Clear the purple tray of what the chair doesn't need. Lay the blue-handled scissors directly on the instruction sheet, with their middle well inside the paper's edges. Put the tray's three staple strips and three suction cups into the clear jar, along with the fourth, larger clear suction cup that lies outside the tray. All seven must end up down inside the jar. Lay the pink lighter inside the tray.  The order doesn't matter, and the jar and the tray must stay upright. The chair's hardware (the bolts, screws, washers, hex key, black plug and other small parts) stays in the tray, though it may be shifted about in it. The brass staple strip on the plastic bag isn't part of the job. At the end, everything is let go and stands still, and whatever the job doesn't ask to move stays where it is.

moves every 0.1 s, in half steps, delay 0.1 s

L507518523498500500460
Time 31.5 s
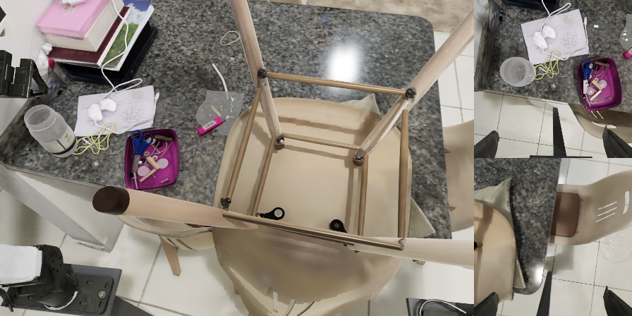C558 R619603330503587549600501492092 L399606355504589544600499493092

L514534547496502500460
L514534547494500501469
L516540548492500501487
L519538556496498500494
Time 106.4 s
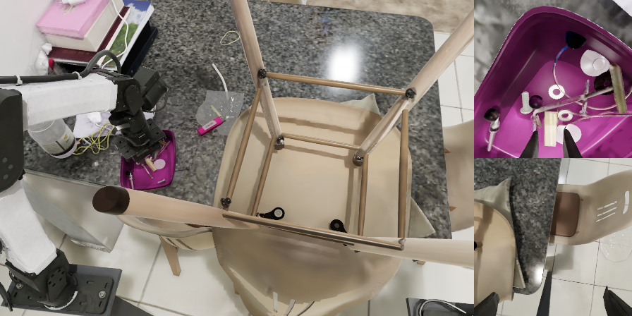C558 R619603330503587549600501492092 L436675360494600503576502565020

L492514499
L492510499
L492506501
L494506499
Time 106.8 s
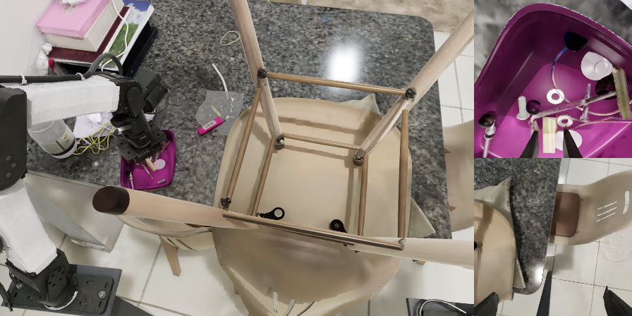C558 R619603330503587549600501492092 L436676360494600503576503565020

L494506499
L492506499
L494504501
L498502500
hold
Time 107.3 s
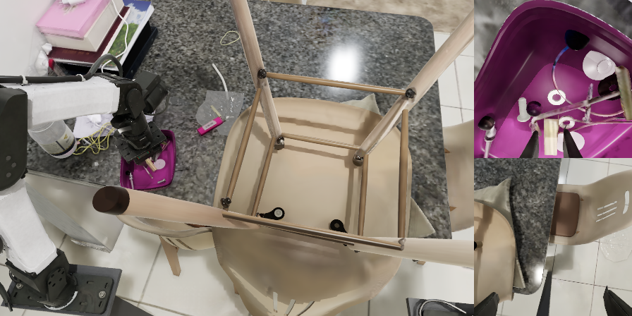C558 R619603330503587549600501492092 L436677360494600503577503563020

hold
L498502500500500500495
L498502500500500500495
L498500500500500500494
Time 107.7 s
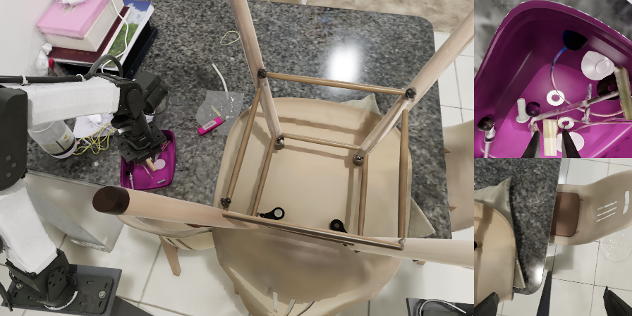C558 R619603330503587549600501492092 L436677360494600503578503563015

L498500500500500500494
L498500500500500500495
L498500500500500500495
L498500500500500500495
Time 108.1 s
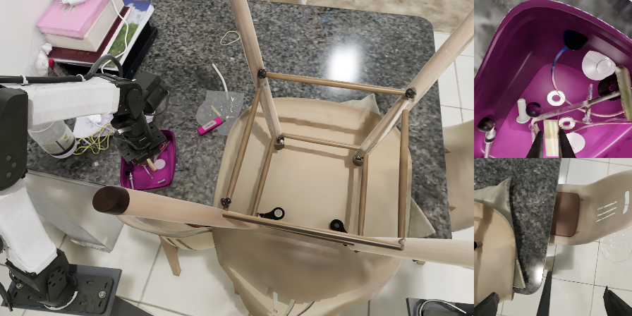C558 R619603330503587549600501492092 L436677360494600503578503563012

L500500500500500500495
L502482502506500497507
L506464503511500495500
L506440503511500495500
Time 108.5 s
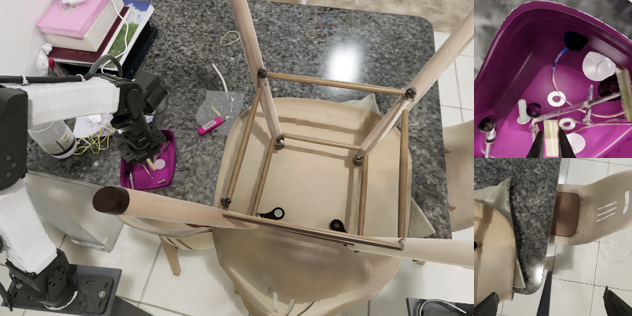C558 R619603330503587549600501492092 L436677360494600503578503563012

L507418505509500495500
L509412509504500498500
L515412524504500498500
L517432526507500495500
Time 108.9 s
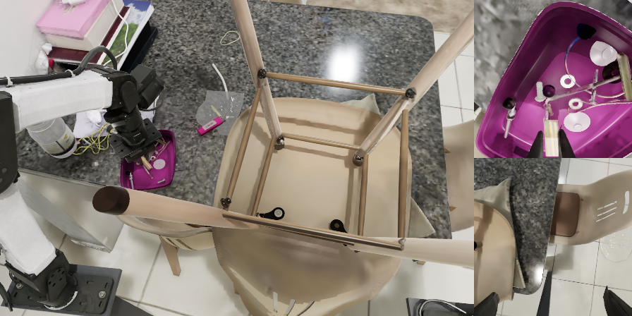C558 R619603330503587549600501492092 L435670358493600500578506563012

L515456522509500495500
L510472515507500495500
L510474513505500495500
L510472513505500495500
L510472513507500495500
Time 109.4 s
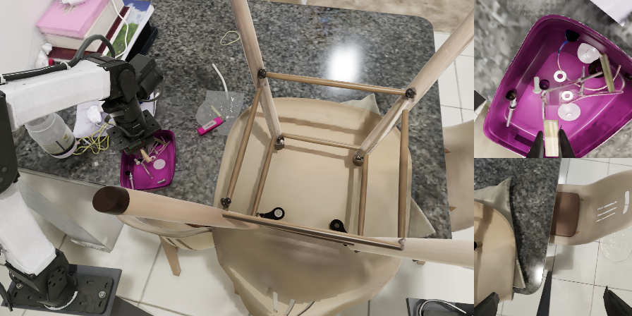C558 R619603330503587549600501492092 L435666359493600501578505563012

L510478513507500495500
L507484505
L506486503
L504488503
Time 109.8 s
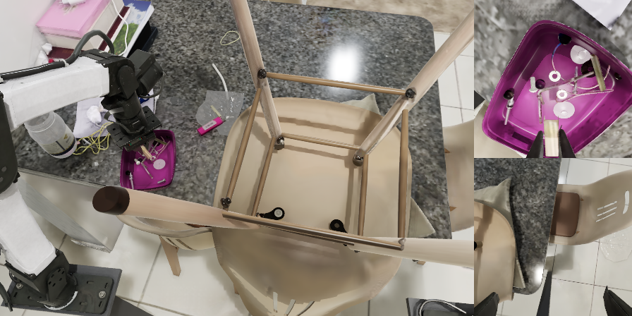C558 R619603330503587549600501492092 L436664361494600503578503563012

L504492502
L504496500
hold
hold
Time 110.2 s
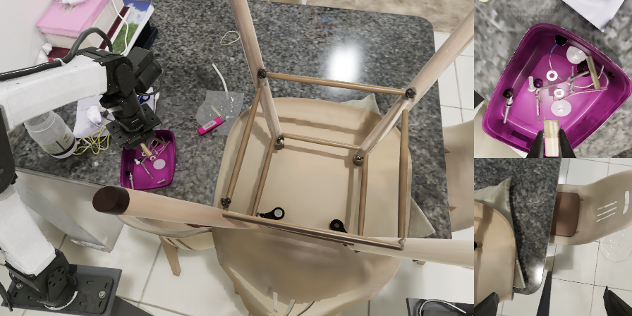C558 R619603330503587549600501492092 L436663361495600504578502563012

hold
L474478505504502503500
L447456510509502507500
L414432522516504512500
L393418533522506515500
L381416534522510519500
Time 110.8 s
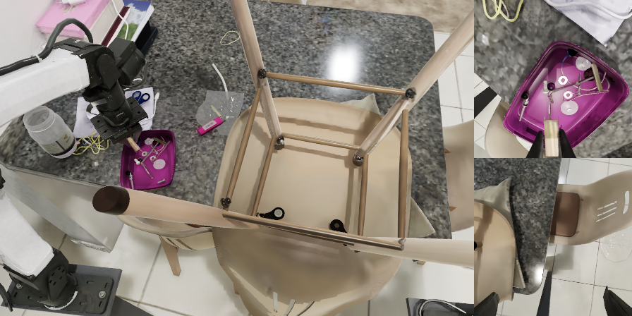C558 R619603330503587549600501492092 L429655362494600508577500564012

L377420533523512523500
L387438530519514524500
L398454524515514522500
L406466521511512521500
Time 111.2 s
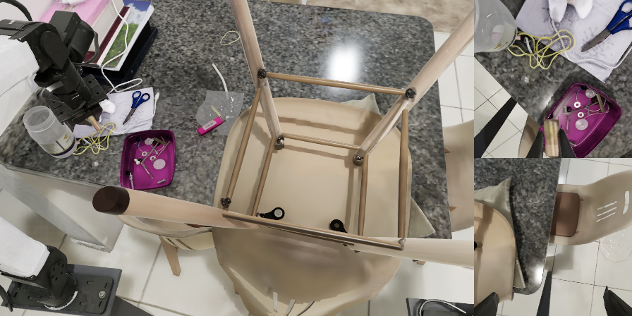C558 R619603330503587549600501492092 L409641367487597521579497561012

L432478518506510517500
L430484520508510515500
L420488524512508515500
L406488523512508517500
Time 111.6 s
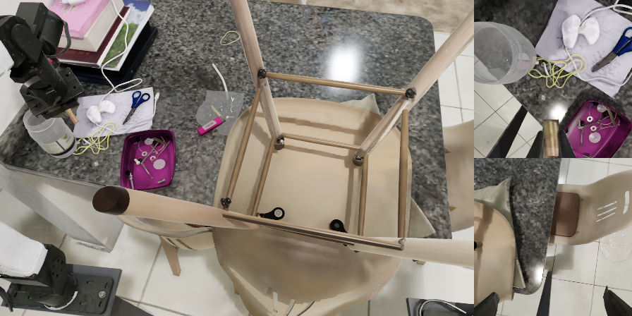C558 R619603330503587549600501492092 L400637370483595526581498559012

L429498511506508513500
L438512505500508514500
L444520505499508512500
L444526501499506512500
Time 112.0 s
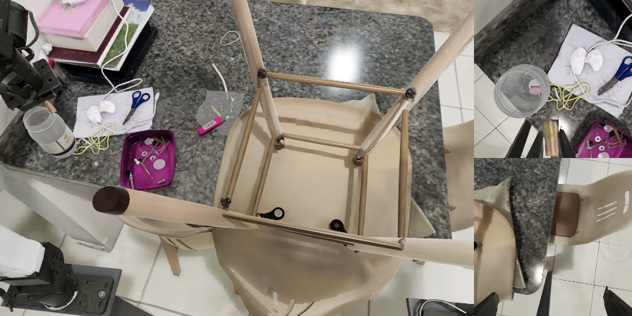C558 R619603330503587549600501492092 L387633375479591536582496558012

L451528496497506510500
L461528495495506509500
L471532493495504505500
L483538492492504503500
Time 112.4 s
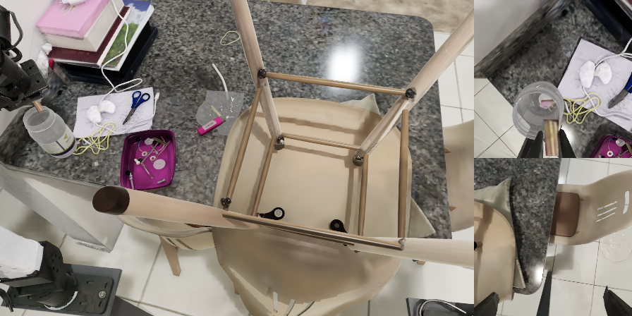C558 R619603330503587549600501492092 L381634376476589538582498557012

L489542491492502501500
L491542493494502501500
L491544493494502501500
L491544491492502501500
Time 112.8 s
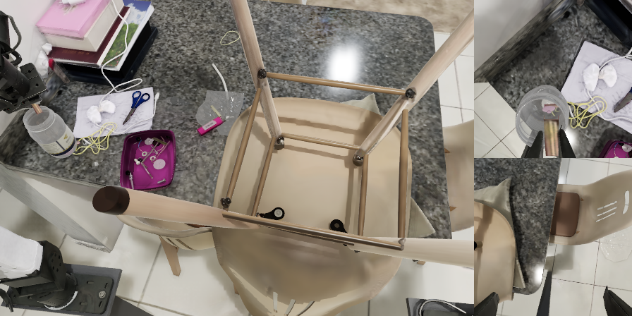C558 R619603330503587549600501492092 L379637376475589539583499556012

L493538489492500501500
L493532491492500499500
L495530491494500499500
L495528491494500499500
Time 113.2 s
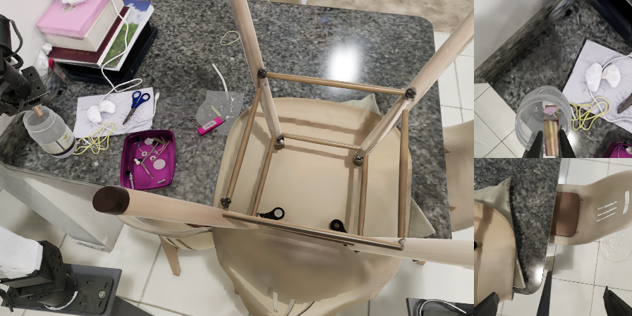C558 R619603330503587549600501492092 L379638376475589538583499556012

L497528490494500499500
L497528490494500501500
L497522492
L498514496
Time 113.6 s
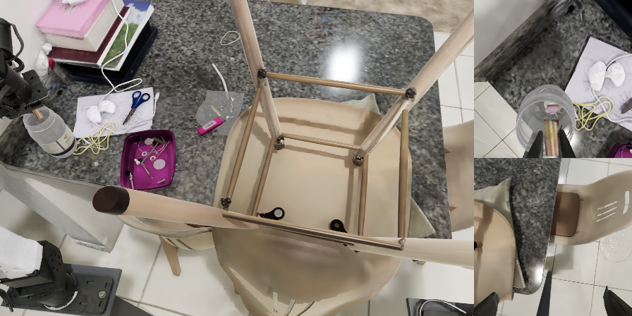C558 R619603330503587549600501492092 L379640375475590537583500556012

L498506498
L500504500
L500504500
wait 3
L500510500
L500516500
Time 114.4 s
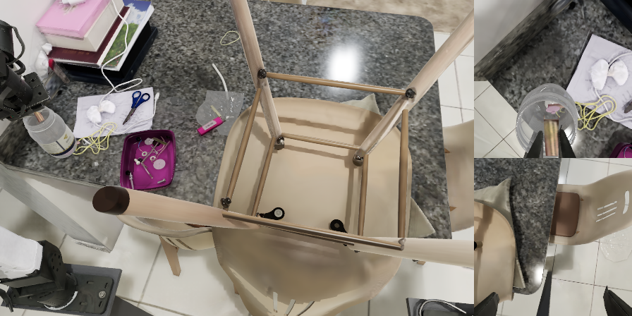C558 R619603330503587549600501492092 L378641375475590537583500556012

L500520498
L500520500
L500514500498500498514
L500510498498500498508
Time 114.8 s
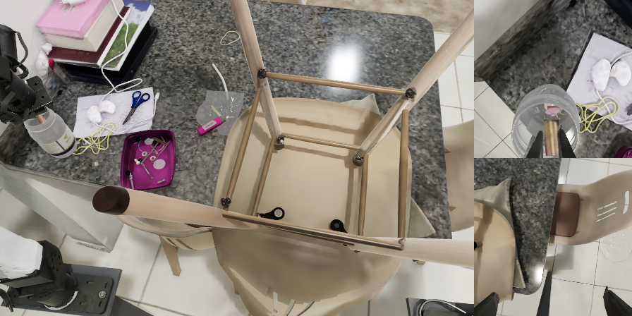C558 R619603330503587549600501492092 L378644375475590537583500556014

L500506500
L500506500
L500504500
L500504500
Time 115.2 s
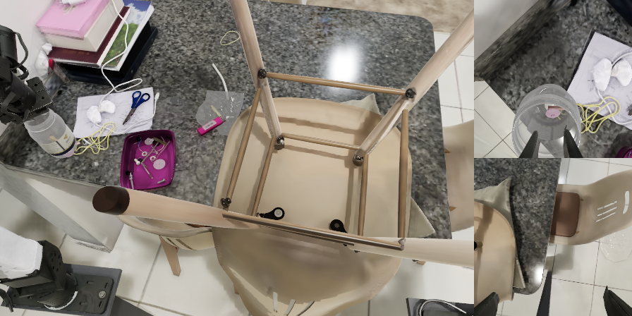C558 R619603330503587549600501492092 L378644375475590536583501556020

L500504500
L498486502
L498468504
L528462501496502498500
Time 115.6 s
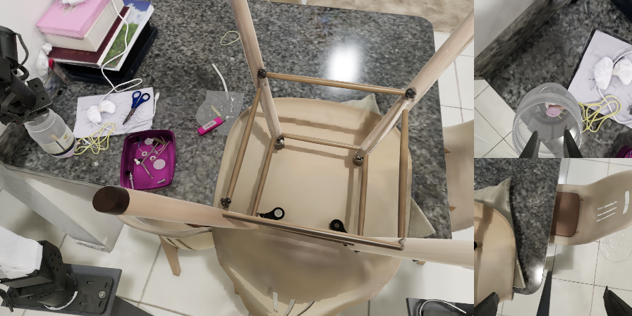C558 R619603330503587549600501492092 L378645374475591534583502556020

L557458503498502496500
L563468503497502494500
L575474503497500492513
L579478501495498493513
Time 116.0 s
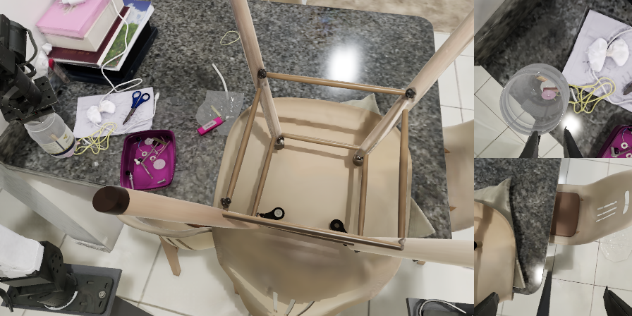C558 R619603330503587549600501492092 L385643371479594528585503553023

L591480499495498491507
L569478504499496492500
L569484504499494492500
L576492499495496491500
